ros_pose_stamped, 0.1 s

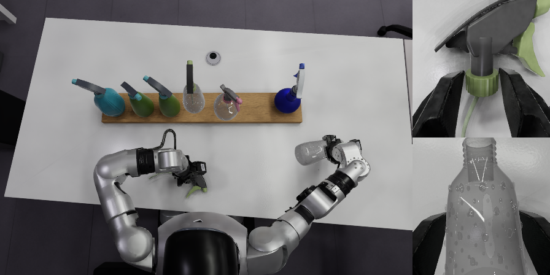R 276 -416 30, 24 -15 -96, -95 -23 -20, 58. L 175 53 22, -21 -14 -97, -97 -9 22, 28. Camera 140 -20 859, 20 2 -98, 1 -100 -2
right_pose: {position: {x: 0.2764, y: -0.4160, z: 0.0304}, orientation: {x: -0.771, y: 0.620, z: -0.143, w: 0.018}}
right_gripper: {position: 0.0579}
left_pose: {position: {x: 0.1747, y: 0.0534, z: 0.0224}, orientation: {x: 0.738, y: -0.662, z: -0.032, w: 0.122}}
left_gripper: {position: 0.0278}

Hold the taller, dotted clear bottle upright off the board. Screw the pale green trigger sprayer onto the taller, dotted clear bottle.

right_pose: {position: {x: 0.2750, y: -0.4177, z: 0.0294}, orientation: {x: -0.771, y: 0.620, z: -0.144, w: 0.013}}
right_gripper: {position: 0.0179}
left_pose: {position: {x: 0.1747, y: 0.0534, z: 0.0224}, orientation: {x: 0.738, y: -0.663, z: -0.031, w: 0.121}}
left_gripper: {position: 0.0002}
